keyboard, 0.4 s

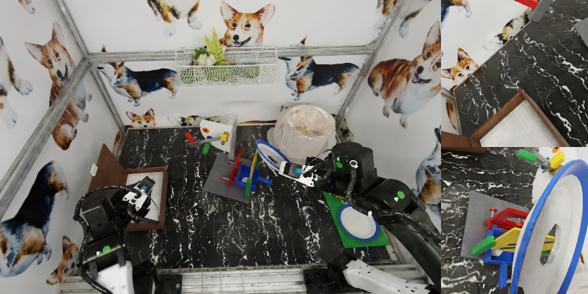R 184 549 353, -64 53 56, 26 -53 81, 4. L -246 620 346, 18 40 90, 77 52 -38, 39. Camera 894, -1 77 63, 100 1 0

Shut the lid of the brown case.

R> d15 r10 w27 k6 e10 j8 x4 L> a47 r12 w6 k3 q11 l6
